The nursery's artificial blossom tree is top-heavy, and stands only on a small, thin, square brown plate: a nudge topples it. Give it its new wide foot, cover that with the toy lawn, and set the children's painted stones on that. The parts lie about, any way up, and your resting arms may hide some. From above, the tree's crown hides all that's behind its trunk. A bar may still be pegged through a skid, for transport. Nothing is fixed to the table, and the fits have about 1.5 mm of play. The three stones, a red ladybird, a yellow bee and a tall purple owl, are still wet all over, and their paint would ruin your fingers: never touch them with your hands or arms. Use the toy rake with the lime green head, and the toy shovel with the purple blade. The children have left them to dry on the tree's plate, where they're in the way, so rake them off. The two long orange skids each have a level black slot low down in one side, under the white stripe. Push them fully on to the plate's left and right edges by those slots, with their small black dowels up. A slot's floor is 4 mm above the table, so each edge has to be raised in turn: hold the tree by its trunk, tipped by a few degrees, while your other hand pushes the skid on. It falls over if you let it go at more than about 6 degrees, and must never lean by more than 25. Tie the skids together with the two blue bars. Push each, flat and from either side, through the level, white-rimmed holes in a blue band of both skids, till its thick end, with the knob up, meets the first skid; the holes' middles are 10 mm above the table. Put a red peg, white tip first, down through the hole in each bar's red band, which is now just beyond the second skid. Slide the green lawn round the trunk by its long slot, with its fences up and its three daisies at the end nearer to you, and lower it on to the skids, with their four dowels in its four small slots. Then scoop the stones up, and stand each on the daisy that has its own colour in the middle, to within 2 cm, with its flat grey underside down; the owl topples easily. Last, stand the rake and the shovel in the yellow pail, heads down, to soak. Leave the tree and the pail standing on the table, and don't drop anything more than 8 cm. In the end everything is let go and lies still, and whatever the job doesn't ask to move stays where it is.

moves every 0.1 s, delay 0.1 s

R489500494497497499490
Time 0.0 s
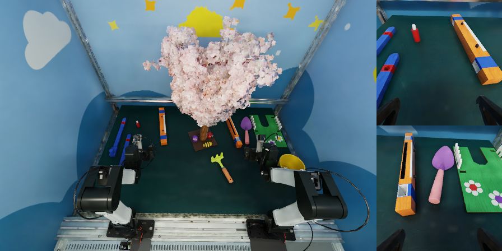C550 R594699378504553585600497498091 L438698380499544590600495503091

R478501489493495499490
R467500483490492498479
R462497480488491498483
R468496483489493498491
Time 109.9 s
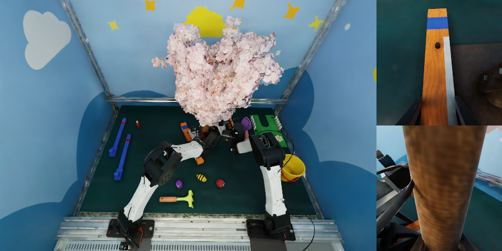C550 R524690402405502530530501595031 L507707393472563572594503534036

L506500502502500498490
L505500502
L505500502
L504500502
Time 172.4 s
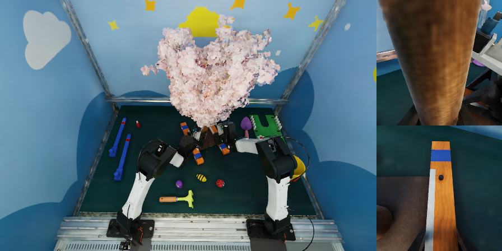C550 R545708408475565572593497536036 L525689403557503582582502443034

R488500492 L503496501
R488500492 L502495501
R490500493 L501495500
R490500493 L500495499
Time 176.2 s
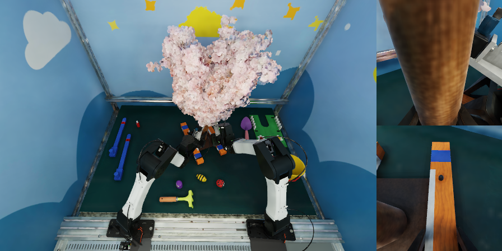C550 R541708407474564572593497536036 L526689404556504583583502444033

R500500499
R499500499500500500515 L500500500500500500525
R499500499500500500515 L500500500500500500525
R499500499500500500514 L500501500500500500521
R501494503 L497530498492500509500
R503493504 L497559498484499515500
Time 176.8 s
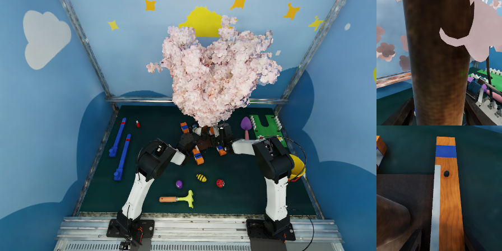C550 R540710405473566571593498538049 L527672404556483581582498443056

R503493503 L498569499482499517500
R503494503 L499565500482499516500
R503494503 L500557501484500515500
R503494503 L501551502485500513500
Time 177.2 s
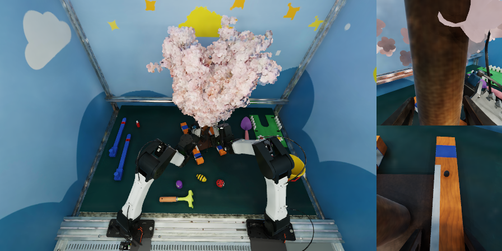C550 R540710405473566571593498538049 L526676403556487582583500444056

R502494503 L501544502487500511500
R502494503 L500535501489500508500
R502494503 L500525501492500506500
R502495503 L500515501494500504500
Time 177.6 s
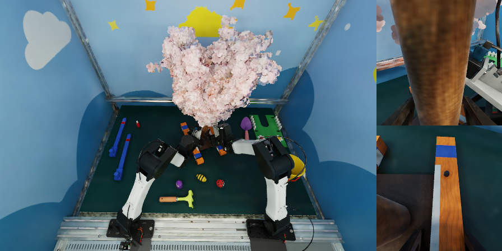C550 R540710405473566571593498538049 L526685404556498583583502444056

R502495503 L500509501497500502500
R502495502 L500504501
R501495502
R501495502 L500498500
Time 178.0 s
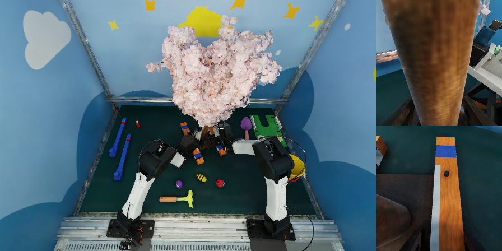C550 R540710406473565571593497537049 L526688404556503583583502444056

R501495502 L500497500
R500495502 L500497500
R499496501 L500497500
R499496501 L500497500
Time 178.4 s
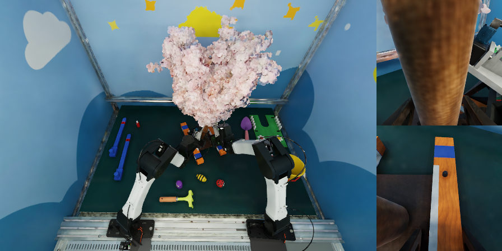C550 R540710406474565571593497537049 L526689404556503583583502444056

R499496501 L500497500
R499496501 L500497500
R499496501 L500497500
R499498500 L500497501
hold
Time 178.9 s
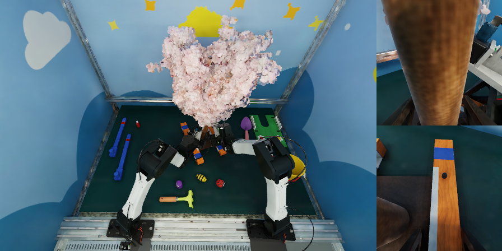C550 R540709406474565572593497537049 L526688404556503583583502444056

hold
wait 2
R502488493 L493499489
R506477485 L486499478
R518471485500497501500 L477499468499500501500
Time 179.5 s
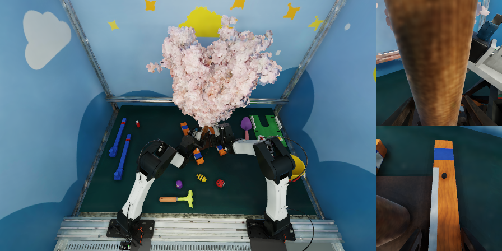C550 R541707405474565572593497537049 L525690402556504583583502444056

R528472489500495501500 L475487465
R530484494499494500500 L480472472505501497500
R535500500497492499500 L478471476505504497500
R533510504497489499500 L475480477503507499500
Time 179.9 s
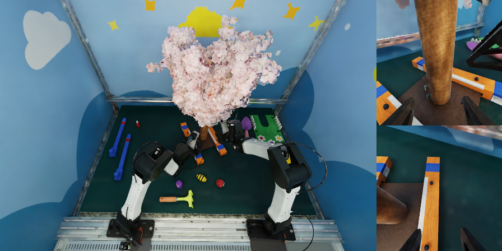C550 R549695403472561574593497537049 L517694391557509582582502443056

R535513507497486500500 L471488475500509502500
R524512505498488500500 L477488484501507501500
R521513506498487500500 L482489486501509502500
R521514509498485500500 L484493485500512504500
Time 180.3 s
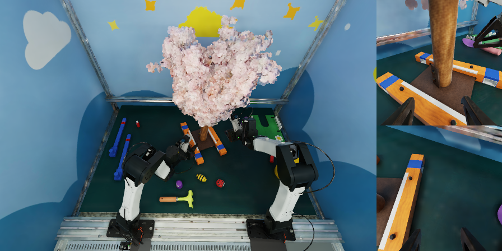C550 R563695406468560573591498542049 L509693385562512578578502438056

R527515512498484501500 L478498483498513506500
R523515510498488501500 L484497487498511505500
R522516509498485502460 L489500488497511505500
R520516511498480502460 L492504488496512506500
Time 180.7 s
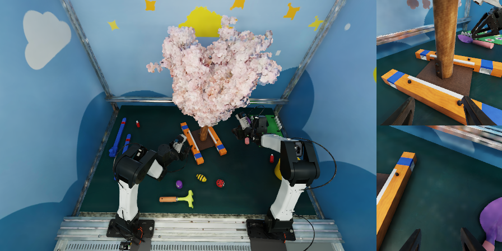C550 R573695410461559571587498550040 L502693383568515572573503431056

R519516512498479503469 L491506489496511506500
R520517510498479503490 L487508491494513508460
R513519505497478504500 L486511491493516509460
R503520505498474505500 L489511494492518510463
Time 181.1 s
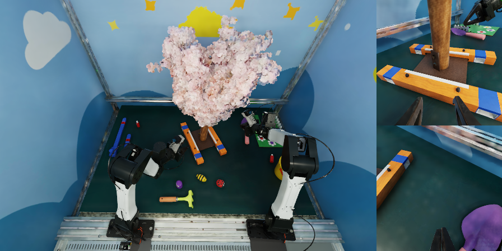C550 R582695417451557566579497562000 L498696381574523564565504424027

R499521504497471506500 L493509497493519509483
R493522500497471507500 L501510501492521510500
R488522496496472507500 L505513505490522511500
R476522490495473508500 L510520507490520510500
